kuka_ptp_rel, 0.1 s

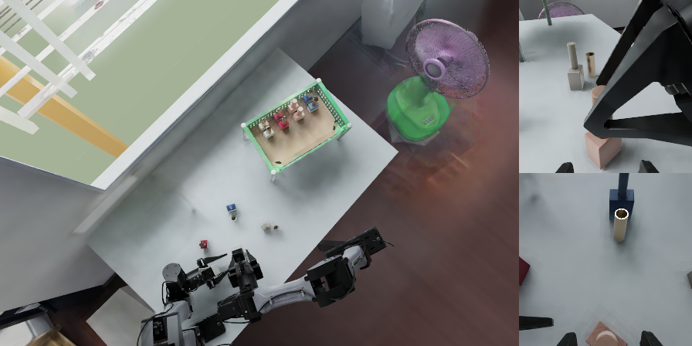R joints 83 118 86 -59 50 93, 168 52 76, 74 -11 -66, -15 -99 -1, 44. L joints -15 95 8 51 71 36, 170 104 55, 0 -98 -20, -100 0 -1, 45. Camera 194 -35 1322, 15 -8 -99, -46 -89 0

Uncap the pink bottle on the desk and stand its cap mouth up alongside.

R: PTP_REL {A1 -0.01, A2 0.07, A3 0.00, A4 -0.04, A5 0.03, A6 -0.01}
R: GRIP(40.3)
L: GRIP(46.1)
